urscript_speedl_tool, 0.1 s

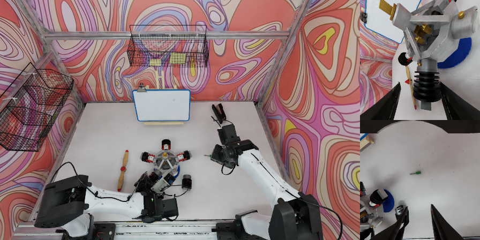R 175 754 395, -10 93 36, 91 23 -34, 41. L -130 789 313, -14 47 87, 58 75 -32, 70. Camera 881, 0 77 64, 100 0 0

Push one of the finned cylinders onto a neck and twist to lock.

speedl(in_tool([0.000, 0.000, 0.000, 0.00, 0.00, 0.00]), a=5) # right
rq_move(135) # right
speedl(in_tool([0.007, -0.004, -0.001, -0.53, -0.05, -0.43]), a=5) # left
rq_move(51) # left
